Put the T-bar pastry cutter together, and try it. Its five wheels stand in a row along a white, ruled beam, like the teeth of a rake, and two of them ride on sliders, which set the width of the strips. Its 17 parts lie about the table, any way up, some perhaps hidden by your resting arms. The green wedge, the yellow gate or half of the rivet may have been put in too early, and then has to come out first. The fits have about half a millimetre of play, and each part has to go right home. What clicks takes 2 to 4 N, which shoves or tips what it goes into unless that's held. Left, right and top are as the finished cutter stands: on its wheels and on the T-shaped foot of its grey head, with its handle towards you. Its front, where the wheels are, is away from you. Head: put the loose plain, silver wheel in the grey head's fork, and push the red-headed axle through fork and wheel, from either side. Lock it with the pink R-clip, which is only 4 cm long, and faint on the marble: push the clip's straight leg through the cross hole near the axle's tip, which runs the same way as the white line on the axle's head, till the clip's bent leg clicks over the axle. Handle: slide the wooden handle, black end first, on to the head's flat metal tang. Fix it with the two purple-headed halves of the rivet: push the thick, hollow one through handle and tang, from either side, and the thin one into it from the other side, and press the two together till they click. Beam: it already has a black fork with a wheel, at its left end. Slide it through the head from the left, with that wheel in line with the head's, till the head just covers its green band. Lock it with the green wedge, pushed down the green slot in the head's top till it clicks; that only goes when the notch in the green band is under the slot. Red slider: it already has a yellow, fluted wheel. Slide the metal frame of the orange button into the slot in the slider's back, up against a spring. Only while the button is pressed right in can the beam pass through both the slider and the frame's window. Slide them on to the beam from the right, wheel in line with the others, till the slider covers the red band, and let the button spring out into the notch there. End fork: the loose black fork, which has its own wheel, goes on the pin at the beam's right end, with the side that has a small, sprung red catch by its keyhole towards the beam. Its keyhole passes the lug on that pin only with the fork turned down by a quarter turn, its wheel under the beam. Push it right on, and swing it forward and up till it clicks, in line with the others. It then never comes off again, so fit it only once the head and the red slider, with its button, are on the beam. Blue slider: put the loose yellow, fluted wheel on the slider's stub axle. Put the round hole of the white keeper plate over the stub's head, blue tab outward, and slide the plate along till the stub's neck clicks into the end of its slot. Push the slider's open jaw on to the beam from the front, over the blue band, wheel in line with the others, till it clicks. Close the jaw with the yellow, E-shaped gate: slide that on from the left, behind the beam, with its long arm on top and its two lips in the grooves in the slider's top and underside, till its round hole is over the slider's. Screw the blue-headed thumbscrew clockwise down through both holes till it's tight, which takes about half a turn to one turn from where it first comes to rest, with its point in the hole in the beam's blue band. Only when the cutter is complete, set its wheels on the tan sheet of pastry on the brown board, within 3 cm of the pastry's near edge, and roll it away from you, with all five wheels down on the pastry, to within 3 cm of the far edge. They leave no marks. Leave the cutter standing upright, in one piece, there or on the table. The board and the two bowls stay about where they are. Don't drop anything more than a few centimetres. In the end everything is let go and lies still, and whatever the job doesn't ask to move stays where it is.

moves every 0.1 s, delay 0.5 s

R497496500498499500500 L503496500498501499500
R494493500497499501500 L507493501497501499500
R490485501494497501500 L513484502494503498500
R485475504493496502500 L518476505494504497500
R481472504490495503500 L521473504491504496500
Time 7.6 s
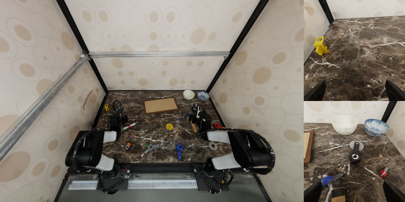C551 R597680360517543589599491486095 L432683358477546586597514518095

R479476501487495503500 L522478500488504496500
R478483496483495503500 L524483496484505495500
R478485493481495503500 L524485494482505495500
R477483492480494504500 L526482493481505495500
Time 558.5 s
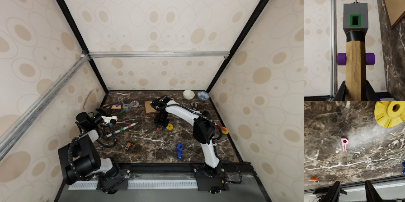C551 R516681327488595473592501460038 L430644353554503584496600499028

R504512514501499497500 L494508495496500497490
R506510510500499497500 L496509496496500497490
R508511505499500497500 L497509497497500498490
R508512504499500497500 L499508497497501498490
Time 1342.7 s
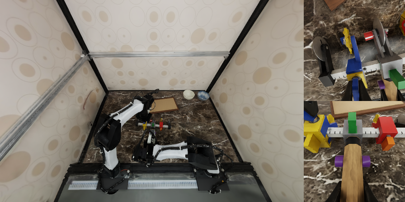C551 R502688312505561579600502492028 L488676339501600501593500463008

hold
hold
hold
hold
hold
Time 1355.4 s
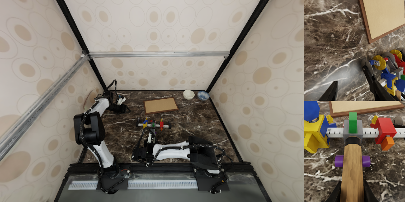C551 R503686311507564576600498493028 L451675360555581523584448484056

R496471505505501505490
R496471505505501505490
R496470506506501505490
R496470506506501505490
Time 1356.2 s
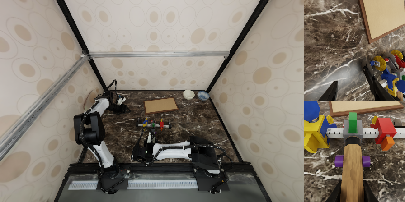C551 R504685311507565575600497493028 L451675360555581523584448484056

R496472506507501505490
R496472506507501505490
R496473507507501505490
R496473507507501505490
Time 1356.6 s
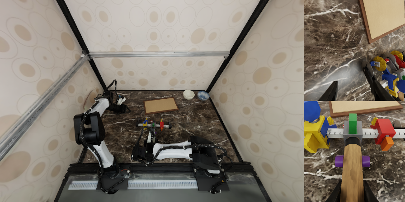C551 R504684311508565575600497493028 L451675360555581523584448484056

R496473507507501505490
R496473507507501505490
R496473507507501505490
R496473507507501505490
R496475507507501505490
R497480507506501504490
R499487506506501502490
R500492506506501500490
R500493506506501500490
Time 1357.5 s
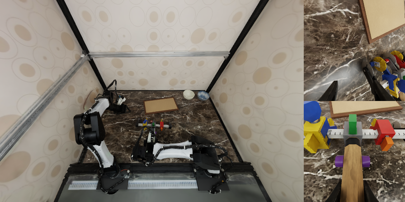C551 R503682311507565575600498493028 L451675360555581523584448484056

R500493506506501500490
R499493506506501500490
R499493506506501500490
R499493506506501500490
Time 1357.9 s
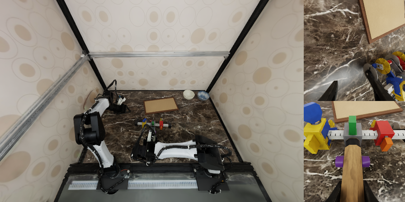C551 R503679311505565576600501493028 L451675360555581523584448484056

R499493506506501500490
R499493506506501500490
R499494506505501500490
R500495505505501500490
R500496504505501500490
R500496504504501500490
R501497505504501500490
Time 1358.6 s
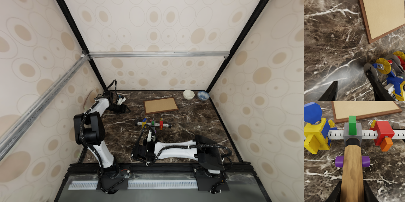C551 R502678311505565576600501493028 L451675360555581523584448484056

R500497505504501500490
R500497504504501500490
R500497504504501500490
R500497504504501500490
R500497504504501500490
R500497504504500500490
R500497504504500500490
R500497504504500500490
R500498503504500500490
R500498503503500500490
R500498503503500500490
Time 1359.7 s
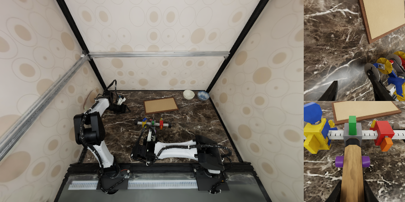C551 R502677311505564577600502492028 L451675360555581523584448484056

R500498503503500500490
R500498503503500500490
R500498503503500500490
R506493511503499500490
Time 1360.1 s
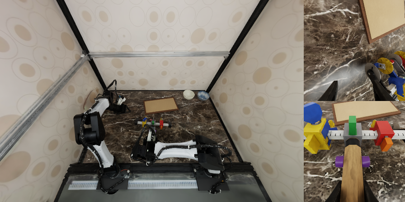C551 R503677311505563577600502492028 L451675360555581523584448484056

R513489518503497499490
R522484526502495499490
R527481533502495499490
R522483530502494500490
R517486529501492500490
R514489528500490500490
R511492526499489501490
R510492528498489503490
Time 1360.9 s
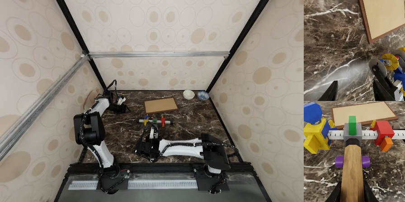C551 R510673318504562578600500494028 L451675360555581523584448484056

R508494529497488504490
R504495528497487505490
R503500529497485507490
R500504529498484508490
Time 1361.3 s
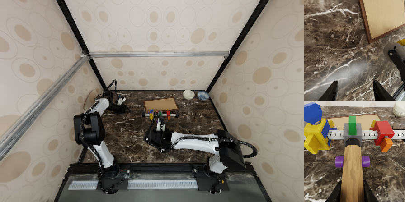C551 R520667328505559580600496497028 L451675360555581523584448484056

R495505528498484509490
R485502522499485511490
R475503516501486514490
R470505511502487515490
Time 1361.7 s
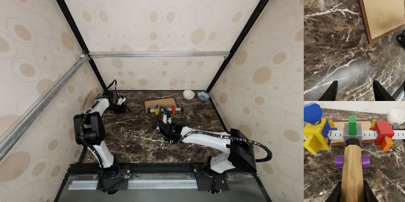C551 R531666337506560579599490500028 L451675360555581523584448484056

R469507510502488516490
R470507510502490516490
R471506511503491516490
R471506511503492516490
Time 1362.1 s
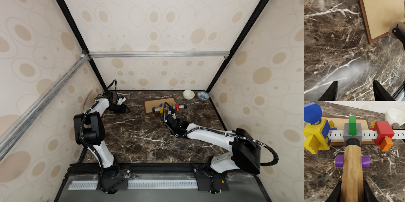C551 R539670344506564577599484505028 L451675360555581523584448484056

R470507510502492515490
R470508509501492515490
R470509509501492515490
R471508508501492515490
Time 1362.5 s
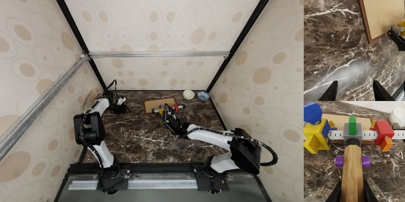C551 R539673344503564577598485509028 L451675360555581523584448484056

R471506508501492515490
R471503507501492515490
R471502507501492514490
R471503506501492514490
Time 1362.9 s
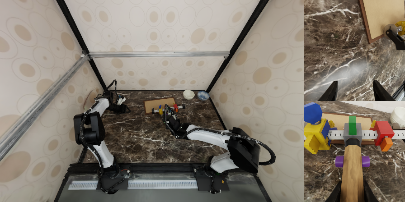C551 R539675344502563577598485510028 L451675360555581523584448484056

R472503506501492514490
R472502506501492514490
R472502506500492514490
R472502506500492514490
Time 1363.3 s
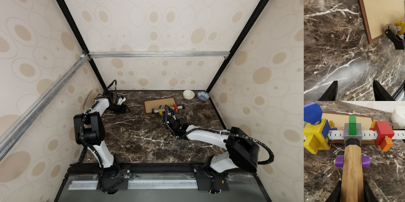C551 R539676345502563578598485509028 L451675360555581523584448484056

R472502506500492514490
R472502506500492514490
R471502506500492514490
R471502506500492514490
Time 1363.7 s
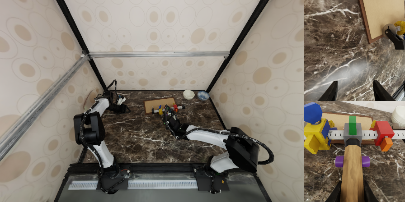C551 R539676345502563578599486509028 L451675360555581523584448484056

R472501506501493513490
R474499506501493513490
R474499506501493513490
R475499505501493513490
R475499505501493513490
R475499505501493512490
R475499505501493512490
